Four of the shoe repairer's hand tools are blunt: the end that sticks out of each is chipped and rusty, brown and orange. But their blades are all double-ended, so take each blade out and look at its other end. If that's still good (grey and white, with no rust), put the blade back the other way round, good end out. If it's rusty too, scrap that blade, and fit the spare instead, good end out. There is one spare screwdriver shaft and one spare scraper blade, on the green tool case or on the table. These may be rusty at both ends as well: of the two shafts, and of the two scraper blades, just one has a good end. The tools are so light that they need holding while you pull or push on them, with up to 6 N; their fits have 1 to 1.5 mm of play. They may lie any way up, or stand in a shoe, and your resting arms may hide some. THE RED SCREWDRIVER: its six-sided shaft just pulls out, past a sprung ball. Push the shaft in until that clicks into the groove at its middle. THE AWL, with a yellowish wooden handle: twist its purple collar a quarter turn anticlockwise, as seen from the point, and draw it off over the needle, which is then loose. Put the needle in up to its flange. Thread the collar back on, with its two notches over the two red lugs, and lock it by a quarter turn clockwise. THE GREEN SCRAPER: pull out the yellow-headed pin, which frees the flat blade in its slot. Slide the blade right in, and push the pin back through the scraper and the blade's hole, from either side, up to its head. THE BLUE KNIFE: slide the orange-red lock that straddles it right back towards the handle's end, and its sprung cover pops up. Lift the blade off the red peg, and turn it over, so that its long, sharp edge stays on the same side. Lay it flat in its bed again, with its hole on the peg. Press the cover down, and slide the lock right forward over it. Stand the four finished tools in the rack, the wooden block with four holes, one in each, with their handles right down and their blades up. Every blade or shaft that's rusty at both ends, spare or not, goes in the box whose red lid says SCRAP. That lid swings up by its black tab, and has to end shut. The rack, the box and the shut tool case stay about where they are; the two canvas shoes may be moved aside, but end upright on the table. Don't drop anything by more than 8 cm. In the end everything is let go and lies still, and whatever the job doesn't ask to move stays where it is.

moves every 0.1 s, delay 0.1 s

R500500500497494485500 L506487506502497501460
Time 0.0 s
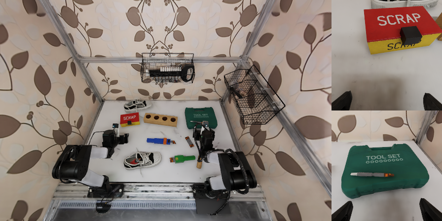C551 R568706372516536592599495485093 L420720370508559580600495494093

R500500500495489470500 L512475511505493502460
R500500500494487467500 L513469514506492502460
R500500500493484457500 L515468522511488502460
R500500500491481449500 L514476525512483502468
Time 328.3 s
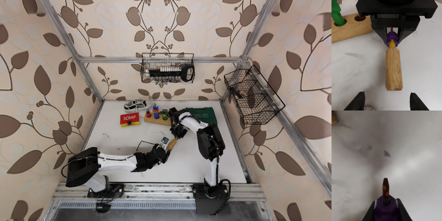C551 R522716359499600498581499442026 L503705335546558567582501443058

R498495503
R499495504
R498495504
R498495504
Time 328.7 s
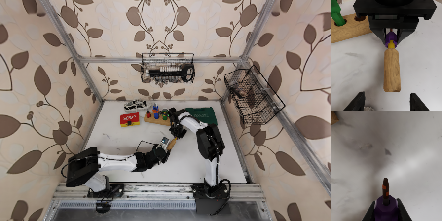C551 R522716359499600497581499441026 L503705335546558567582501443058

R499496504
R500498502
hold
hold
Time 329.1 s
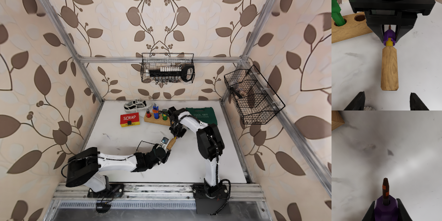C551 R521715360499600498580500441026 L503705335546558567582501443058

hold
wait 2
L509508510
L517516519502500500500
L517517518
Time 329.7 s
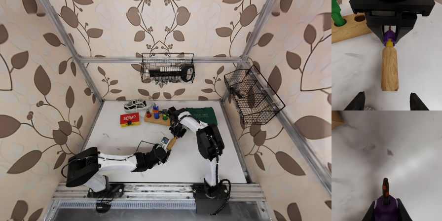C551 R521715360499600498580500441026 L504706336547557567582501443058

L517518520
L517513521
L516507518
L511506512
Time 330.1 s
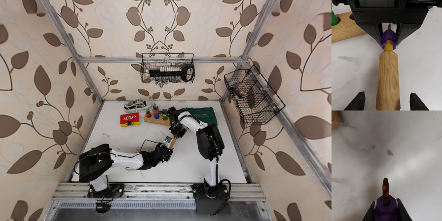C551 R521715360499600498580500441026 L508711341545557568582502443058

L506504505
L505503504
L504504503
L503505504
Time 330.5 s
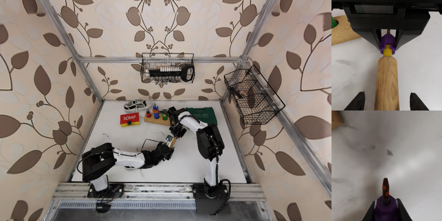C551 R522715360499600498580500441026 L509711342547556568582501443058

L502505503
L501503503
L501501501500500500460
L501499500500500500460
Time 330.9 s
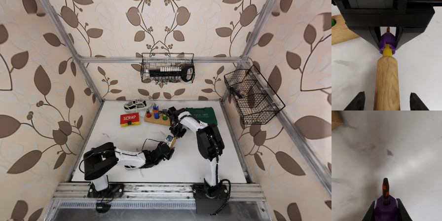C551 R522715360499600498580500441026 L510713343547557568582502442049

L501500500500500500461
L500500500500500500471
L500500500500500500471
L500500500500500500471
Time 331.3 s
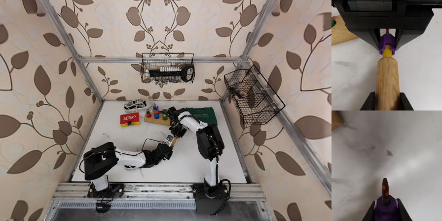C551 R522715360499600498581499441026 L510712343547557568582502442030

R492496505504505505490 L491498506497504495490
R484493510509509508490 L482496512495509489490
R477489513514512511490 L473494515494513484490
R474486511516513513490 L469492513493515482490
R475481509518514512490 L472489511494517481490
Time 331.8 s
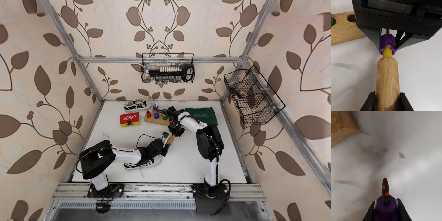C551 R517715364493600507576510436026 L504713348557555561577490437030

R477478510519514511490 L474487512494517480490
R476478510520514510490 L474487512494517480490
R475479509521513509490 L473488510493517480490
R474478509522511508490 L473489510493517480490
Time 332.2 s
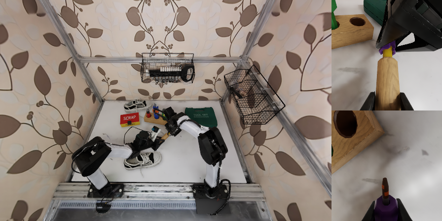C551 R511712368487596526568527432026 L496711353573548549565473429030

R475478509522511507490 L474490510494517480490
R475479510523509507490 L474491510494517480490
R475478510524508506490 L475491511494517480490
R475474512526507505490 L475488513494517479490
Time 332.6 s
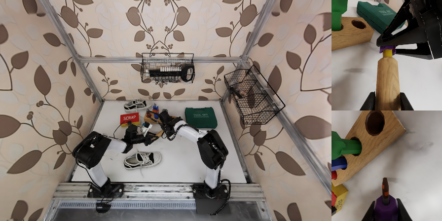C551 R501708372486586548559547434026 L485710359589533531544453423030

R475471515527507505490 L476485515495516479490
R482475511520505504490 L484486509496511485490
R490481506513503504490 L492488502498507491490
R496488502507502503490 L498492498498503496490
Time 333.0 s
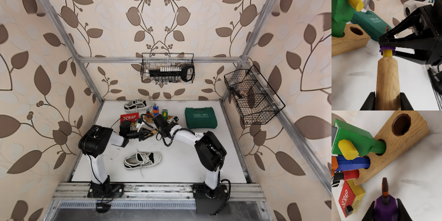C551 R495703376487574566556560443026 L478707364597517517524444421030

R498491500505502503490 L500495498499502498490
R499491500509500504490 L501496497
R500491501514498505490 L501496497
R500490501516496507490 L501496497
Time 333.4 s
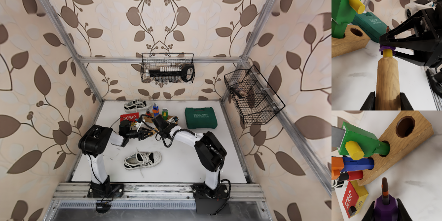C551 R495703376486571569554564445026 L478707364597516516523442422030

R500489503517495507490 L500496498
R500489504517495507490 L500496499
R500489505518494507490 L500497500
R501489505511497503490 L500497500
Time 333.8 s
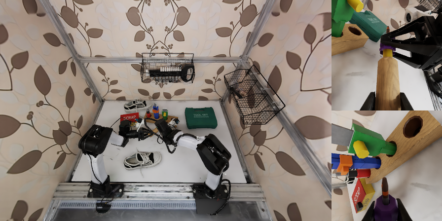C551 R495702376479559578551575457026 L478707364598516515522441422030

R501489505505499500490 L500497500
R502490504498501497490 L500497500
R503491504495503495490 L500497499
R505493504492505494490 L501498499
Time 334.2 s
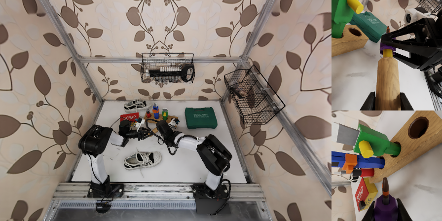C551 R494701376477557579551576460026 L478706364598515516522442422030

R506495504491506494490 L501500498
R506498504497504498490 L500503498
R506498505503501502490 L500504497497500501490
R513495509505500503490 L500504497497500501490
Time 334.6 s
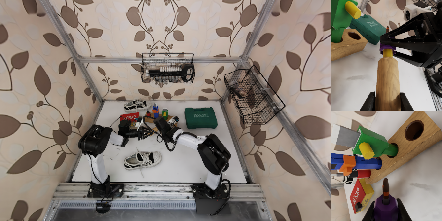C551 R495700376482563575554570454026 L478705364598514515521443420030

R520491513504500503490 L500503498
R525485516503500502490
R529482518503500502490
R521485513503499502490
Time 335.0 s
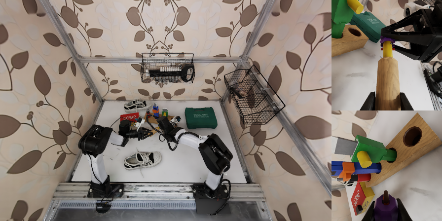C551 R498700378481562576553572454026 L478706364598515515521441422030

R515487508502497502490
R512489506502496501490
R512488506502496501490
R510489504502497501490
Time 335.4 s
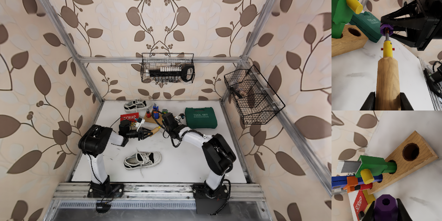C551 R505697383481562576552572454026 L478706364598515515521441422030

R510490504502498501490
R508491503501497501490
R508491503501497501490
R510490504
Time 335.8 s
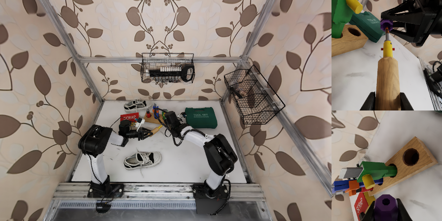C551 R507697384481562576551573454026 L478706364598515515521441422030

R509488504502498501490
R509487504502498501490
R506488503502498501490
R504488502503498502490
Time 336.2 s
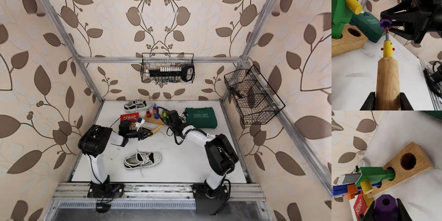C551 R510697385481563576552572454026 L478706364598515515521442422030

R501488502503498502490
R501488501503498502490
R501488502503498501490
R502488502503498501490
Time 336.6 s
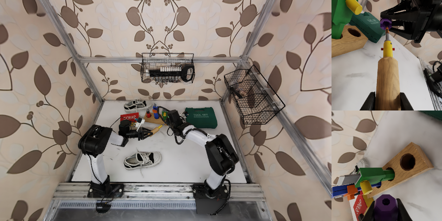C551 R510696385480563575552572454026 L478706364598515515521442422030

R501489502503499501490
R501493501
R500497501
hold
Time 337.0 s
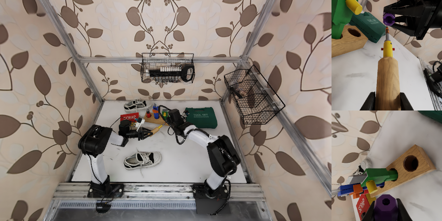C551 R511694385479561576552573456026 L478706364598515515521442422030

hold
hold
hold
hold
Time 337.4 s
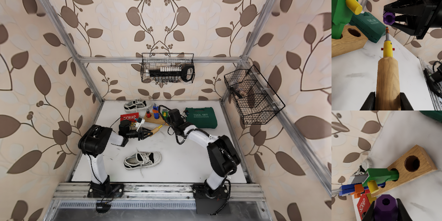C551 R510693386479560577551574456026 L478706364598515515521442422030

R500502500
R500502499
R503493490493503500490 L496511490494500503490
R506484481487506500490 L492522480489501506490
R506480480487506500490 L492524479488502507490
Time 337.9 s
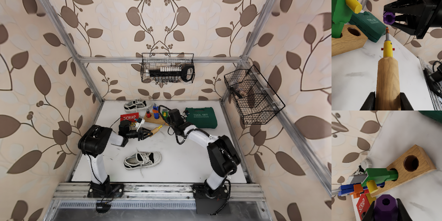C551 R511693385479561576552573456026 L478706363598515515521441422030

R508478477485508501490 L490529476485503509490
R510489470481510500490 L488533473482503510490
R509500471481509498490 L488530474484503509490
R509506466479509498490 L492523480487502506490
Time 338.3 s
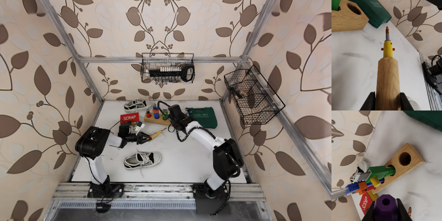C551 R513686381483571569546567442026 L475713356596525510525434429030

R510509462477510497490 L495514488492502504490
R511514459474511498490 L497508493495501502490
R511518457473512498490 L497506496496501501490
R511530455471512498490 L498503498
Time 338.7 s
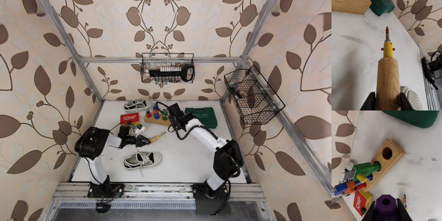C551 R516686372489582556541555427026 L474717353595529507526430433030

R511540453470512497490 L498503498
R507534464476509497490 L499502498
R506536466478509497490
R507540465478509497490
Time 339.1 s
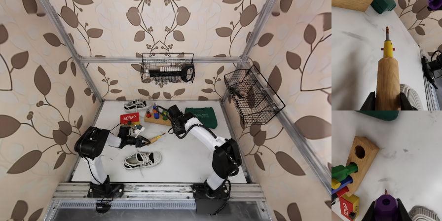C551 R519693363493592539533539414026 L473718352595530506527429435030

R507541466479508497490
R508547465478508497490
R508548466478508497490
R509549467478508497490
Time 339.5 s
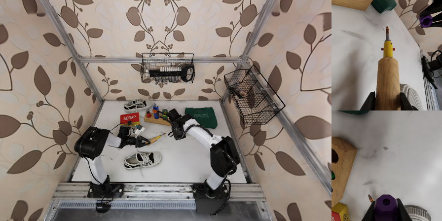C551 R520703356495597525527525407026 L473718352595531506527429435030

R508550469480508497490
R507550471481508497490
R507550474483508497490
R506548481487507498490
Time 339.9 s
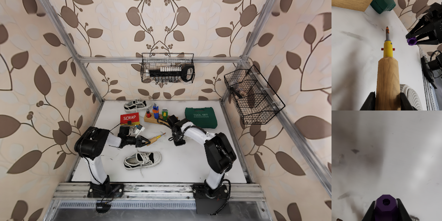C551 R521715349497599511523512403026 L473718352595530506527429435030

R505546486490505498490
R504531490493504498490
R503519493495503498490
R503510493496503498490
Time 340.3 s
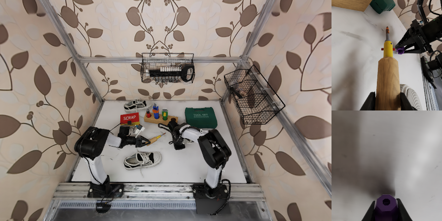C551 R522727346497600504519504402026 L473718352595530506526429435030

R505508491495503497490
R506508488494502496490
R507507488493502496490
R507507487493502496490
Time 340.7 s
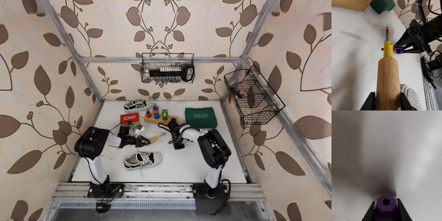C551 R521728347496600506518506402026 L473718352595530506526429435030

R506506489494501496490
R504503493496501498518
R502501497498500499518
R501499499499500500516
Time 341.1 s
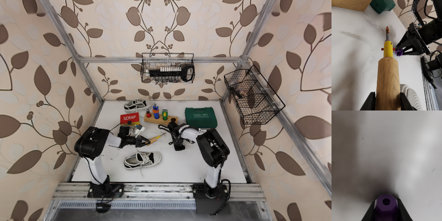C551 R523730345499600500517500401035 L473718352595530506526429435030

hold
hold
R499499502
R499491502
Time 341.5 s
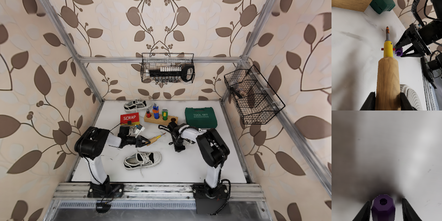C551 R523730344499600499517499401043 L473718352595530506526429435030

R499482502
R499474502
R498468504
R498473503503500501500
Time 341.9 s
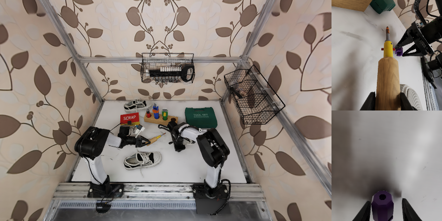C551 R523727344500600497517497401043 L473718352595530506526429435030

R499479502503500501500
R494473505503498500490
R488463511503496500490
R482452516504494500494
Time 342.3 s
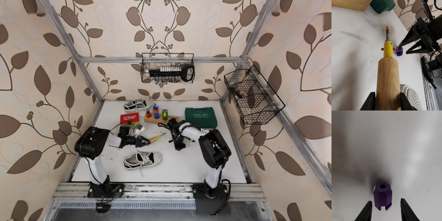C551 R523722344500600497517497401037 L473718352595530506526429435030

R486463510503494499500
R487471505500492497500
R487476504498490494500
R481471511500488494500
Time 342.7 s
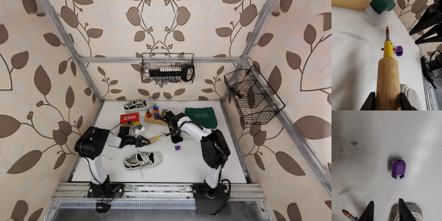C551 R517709350498600501520502402034 L473718352595530506526429435030

R485476509501490495500
R483481510501489494500
R480486512500487493500
R474487518501485493500
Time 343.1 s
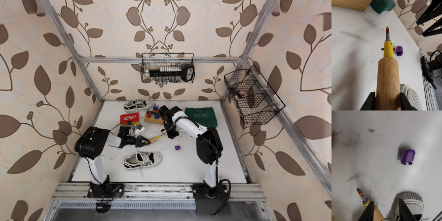C551 R510702355500600502528502404034 L473718352595530506526429435030

R480490513501487495500
R486498508501489494500
R491504505500490494500
R489507507501491495500
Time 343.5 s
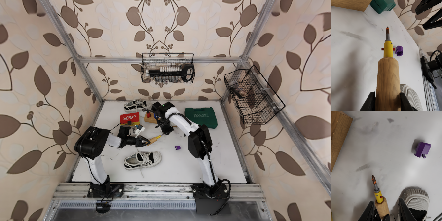C551 R502700361503600502538501407034 L473718352595530506526429435030

R488508507501491496500
R489505507502492497500
R491503507503493497500
R492502506503494498500
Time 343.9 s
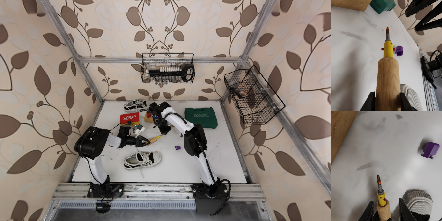C551 R499703363505600502543499409034 L473718352595530506526429435030

R492502505503494497500
R491503506503494498500
R491503506503494498500
R493502504502495498500
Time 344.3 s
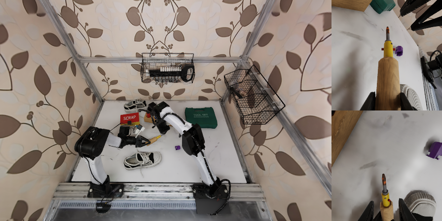C551 R497705364506600502545500411034 L473718352595530506526429435030

R495500503502496498500
R497499501502496498500
R498498500502496498500
R498498500502496498500
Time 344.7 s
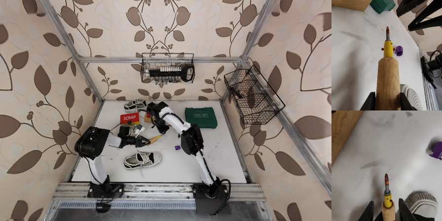C551 R496705365506600502546499411034 L473718352595530506526429435030

R497498501502496498500
R497498501502497499500
R498500501
hold
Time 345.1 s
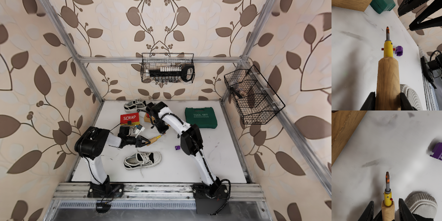C551 R496705365507600504548500412034 L473718352595530506526429435030

hold
hold
hold
R501515499501499500500
R501528498
